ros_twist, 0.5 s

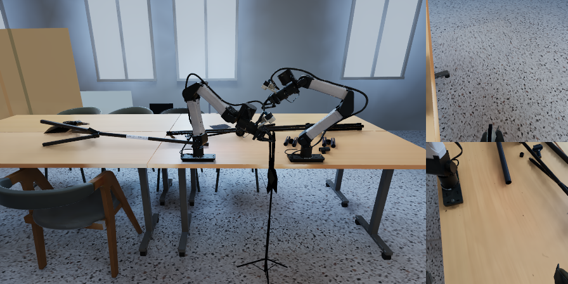R 76 -71 306, 23 78 -58, 96 -27 1, 92. L -163 -81 182, -31 -85 -42, -93 36 -3, 3. Camera -1335 174 594, 94 3 -34, 3 -100 -1

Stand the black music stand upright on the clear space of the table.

right_twist: {linear: {x: -0.080, y: 0.035, z: -0.012}, angular: {x: 0.12, y: -0.03, z: 0.33}}
right_gripper: {position: 0.092}
left_twist: {linear: {x: -0.060, y: 0.059, z: 0.077}, angular: {x: 0.00, y: 0.01, z: -0.31}}
left_gripper: {position: 0.000}
